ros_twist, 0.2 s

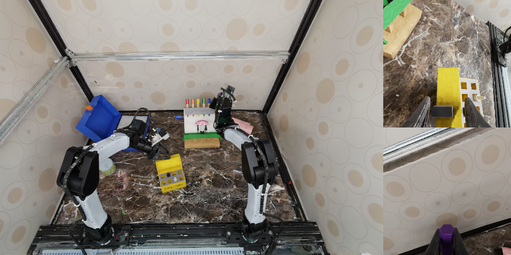R 594 -218 287, 99 -11 -5, -12 -93 -34, 15. L 325 60 143, -7 -84 -54, -88 -21 44, 44. Camera -127 -55 897, 64 -1 -77, -1 -100 0

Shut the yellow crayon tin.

right_twist: {linear: {x: 0.001, y: -0.001, z: 0.002}, angular: {x: 0.00, y: 0.00, z: 0.00}}
right_gripper: {position: 0.000}
left_twist: {linear: {x: -0.003, y: 0.001, z: -0.002}, angular: {x: 0.02, y: 0.02, z: 0.00}}
left_gripper: {position: 0.035}
